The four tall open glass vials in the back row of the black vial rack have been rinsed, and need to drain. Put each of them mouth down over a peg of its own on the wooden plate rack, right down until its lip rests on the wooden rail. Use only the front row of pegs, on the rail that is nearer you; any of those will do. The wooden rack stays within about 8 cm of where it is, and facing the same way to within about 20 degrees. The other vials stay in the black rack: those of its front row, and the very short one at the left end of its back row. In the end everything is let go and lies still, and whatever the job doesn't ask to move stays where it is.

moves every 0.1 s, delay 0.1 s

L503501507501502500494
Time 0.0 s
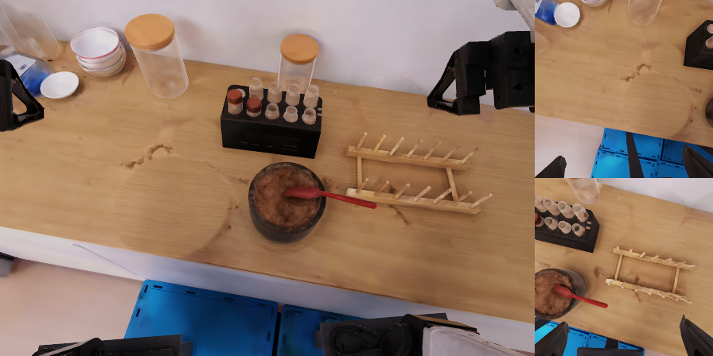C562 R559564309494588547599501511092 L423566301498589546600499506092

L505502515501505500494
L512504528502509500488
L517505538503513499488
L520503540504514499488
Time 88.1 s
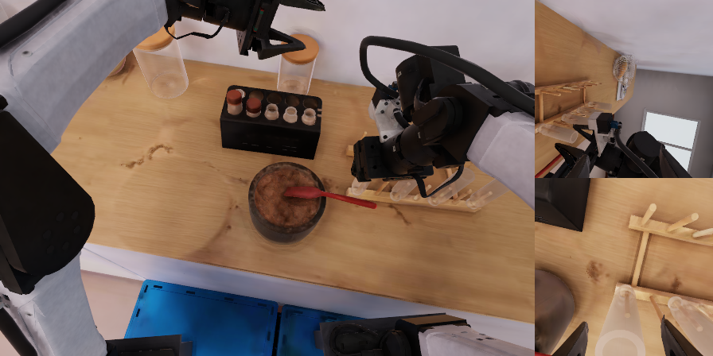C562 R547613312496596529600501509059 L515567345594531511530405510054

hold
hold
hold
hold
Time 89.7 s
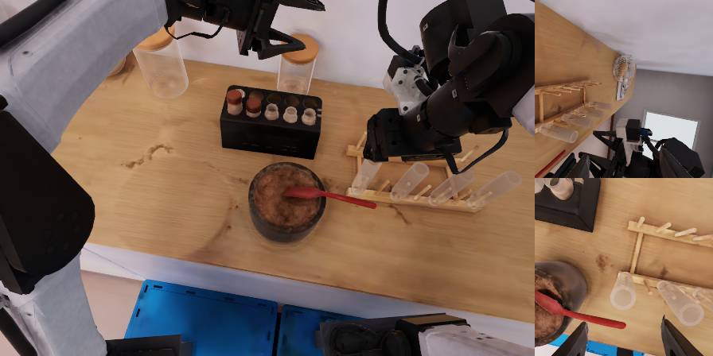C562 R547597311497596528600501509059 L515567345594531511530405510054

R500495503
R501497502
R501498501
hold
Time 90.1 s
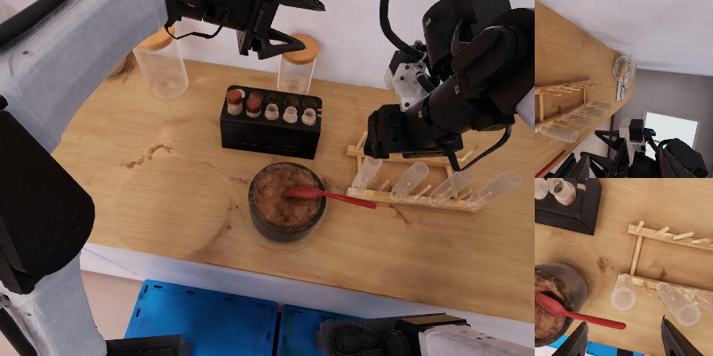C562 R547596312496596529600501509059 L515567345594531511530405510054

hold
hold
hold
hold
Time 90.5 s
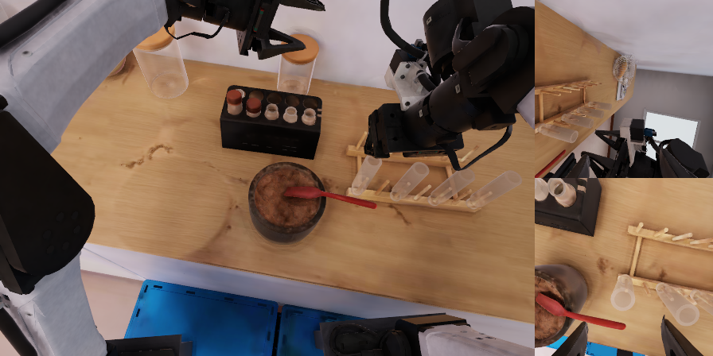C562 R547596312497596529600501509059 L515567345594531511530405510054

hold
hold
hold
hold
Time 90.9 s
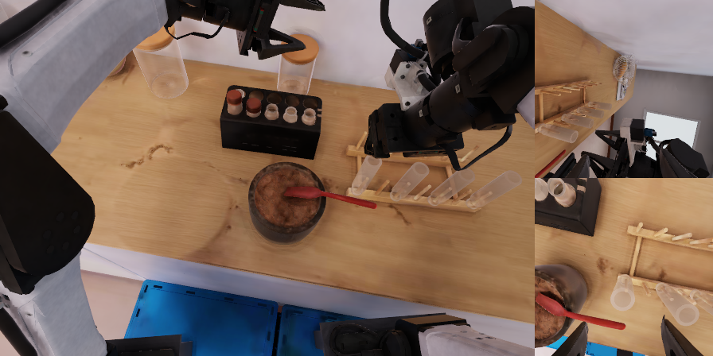C562 R547596312497596529600501509059 L515567345594531511530405510054

hold
hold
hold
hold
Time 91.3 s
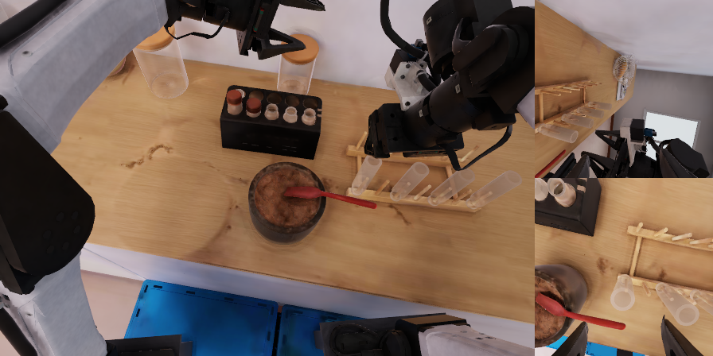C562 R547596312497596529600501509059 L515567345594531511530405510054

done
